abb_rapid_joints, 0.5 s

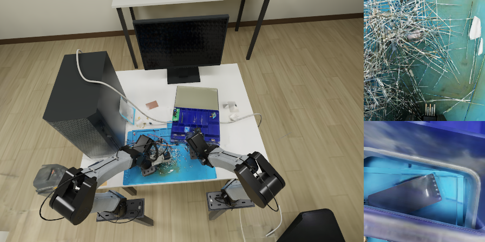R joints 34 77 27 -11 16 27, 256 -134 14, 54 3 -84, 5 -100 -1, 18. L joints -33 77 35 -35 12 42, 176 91 15, 6 -30 -95, -97 -23 1, 20. Camera -141 -42 931, 53 -2 -85, -8 -100 -3
T_ROB_R: MoveAbsJ [33.6,76.5,26.8,-11.0,15.7,26.7], vmax, fine, tool0;
T_ROB_R: g_MoveTo 17.7;
T_ROB_L: MoveAbsJ [-33.3,76.8,34.6,-35.0,12.3,41.9], vmax, fine, tool0;
T_ROB_L: g_MoveTo 20.4;

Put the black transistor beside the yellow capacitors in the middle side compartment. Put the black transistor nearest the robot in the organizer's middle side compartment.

T_ROB_R: MoveAbsJ [33.0,77.5,26.7,-11.9,15.5,26.3], vmax, fine, tool0;
T_ROB_R: g_MoveTo 2.5;
T_ROB_L: MoveAbsJ [-33.9,78.2,35.0,-35.1,12.4,41.4], vmax, fine, tool0;
T_ROB_L: g_MoveTo 3.3;
